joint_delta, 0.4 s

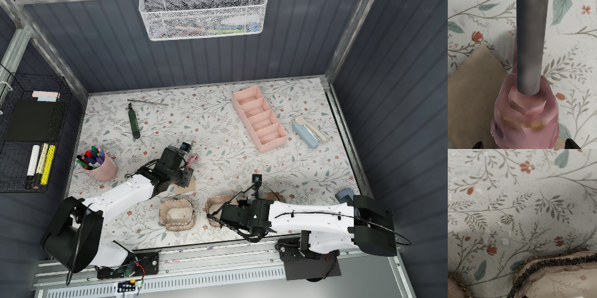R joints 73 75 44 -54 35 81, 154 -134 82, 56 -11 -82, -17 -98 2, 7. L joints -35 89 46 -16 -5 -5, 305 106 52, 48 -23 -85, -48 -88 -3, 55. Camera -83 -29 936, 47 -2 -88, -9 -100 -2

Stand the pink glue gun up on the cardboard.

R499501498497492502493 L500500503500501500497
